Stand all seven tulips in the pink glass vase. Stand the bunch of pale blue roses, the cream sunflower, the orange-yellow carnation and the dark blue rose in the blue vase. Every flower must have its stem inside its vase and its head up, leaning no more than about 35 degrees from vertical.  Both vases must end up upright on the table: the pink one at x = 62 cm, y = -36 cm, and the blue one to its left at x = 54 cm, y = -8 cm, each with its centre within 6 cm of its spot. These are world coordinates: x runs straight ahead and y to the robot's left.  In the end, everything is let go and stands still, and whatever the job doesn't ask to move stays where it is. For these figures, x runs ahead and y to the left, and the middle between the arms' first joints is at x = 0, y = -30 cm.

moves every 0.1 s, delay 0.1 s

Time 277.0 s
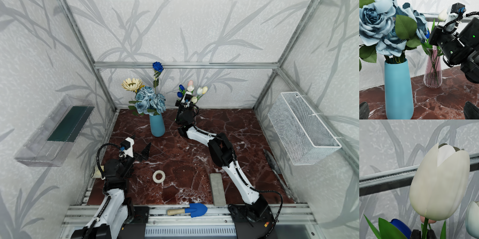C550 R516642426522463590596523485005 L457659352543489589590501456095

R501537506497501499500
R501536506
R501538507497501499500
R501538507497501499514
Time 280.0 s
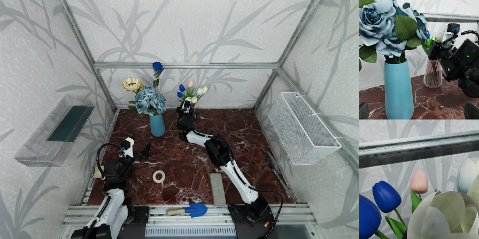C550 R517657427524467591597518481018 L457659352543489589590501456095

R487478447501497502500
R491479459502497502500
R499480462500495500500
R505485462496492497500
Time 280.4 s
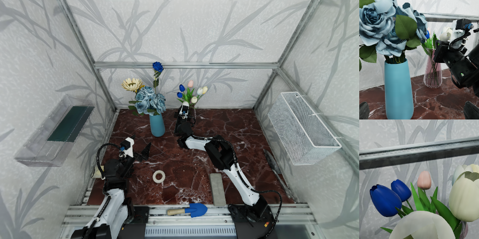C550 R513654414520468593597517485018 L457659352543489589590501456095

R507489458492488494500
R504483459493485495500
R497484466495484496500
R494493473494485495500
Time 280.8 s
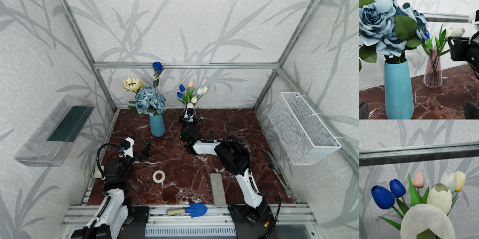C550 R519650402512474596599510490018 L457659352543489589590501456095

R492503479493487494500
R491508481493488494500
R491506482494489495500
R492504483495490496500
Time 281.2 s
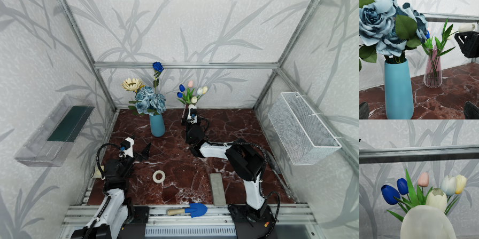C550 R520648397502479598600505499018 L457659352543489589590501456095

R493502485496492497500
R494502486496493498500
R494503485496493498500
R495504484496493497500
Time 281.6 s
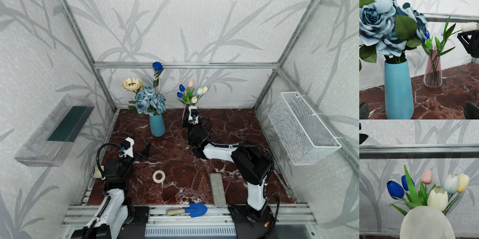C550 R520647394496482598600502504018 L457659352543489589590501456095

R495503486497493498500
R494503489498494499500
R493503492499496500500
R494505493499496500500
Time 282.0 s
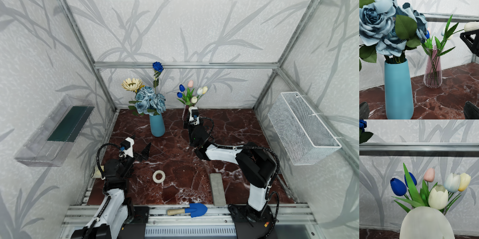C550 R520647392493484599600501508018 L457659352543489589590501456095

R494504493499497500500
R495504493499497500500
R496503493
R498500495
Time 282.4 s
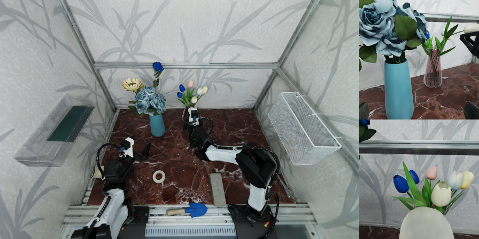C550 R519648391491486599600500509018 L457659352543489589590501456095

R500498498
R500497499
hold
hold
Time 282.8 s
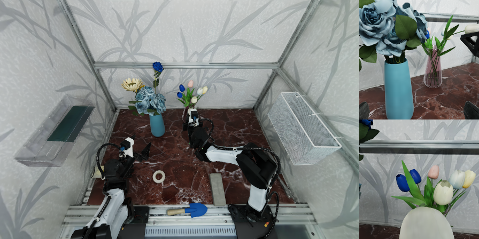C550 R519648390490486598599501511018 L457659352543489589590501456095

hold
R500498501501500500500
R500497502502500500500
R500494505505501500500
R499491509508502501500
R498490513510504501500
R495492518510505500500
R495496521510507499500
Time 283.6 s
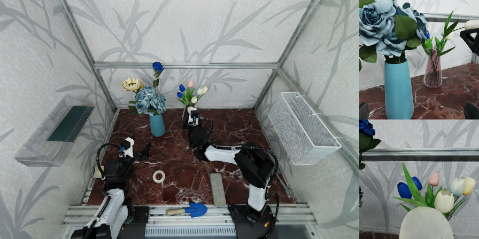C550 R517645391490479597599502510018 L457659352543489589590501456095

R496497522510508499500
R497499523510510500500
R500502524509511500500
R503504524508512499500
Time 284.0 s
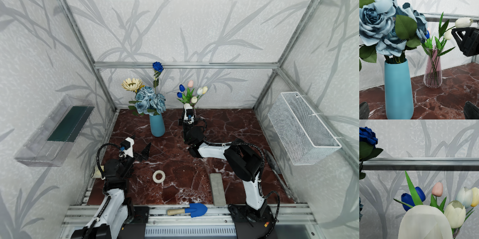C550 R513643396494470595600502507018 L457659352543489589590501456095

R505506524507512499500
R505508525506513499500
R505511525504513499500
R505514525503513498500
